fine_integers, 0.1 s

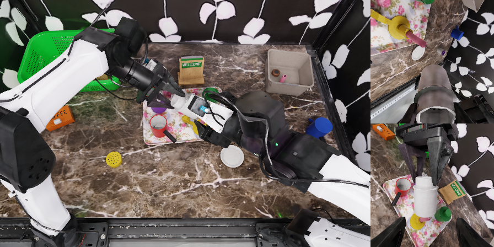R 275 -58 242, 68 54 -49, 73 -50 47, 65. L 328 18 212, -18 -78 -60, 32 -62 72, 42. Camera -3 -2 719, 45 -1 -89, 0 -100 1
27504,-5824,24182,-21718,-15476,-15557,6527,32808,1776,21187,22230,2680,-3755,4222

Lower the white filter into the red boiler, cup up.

26413,-10318,21938,-23231,-14962,-14899,6620,33219,3036,20098,24249,2233,-3028,2998
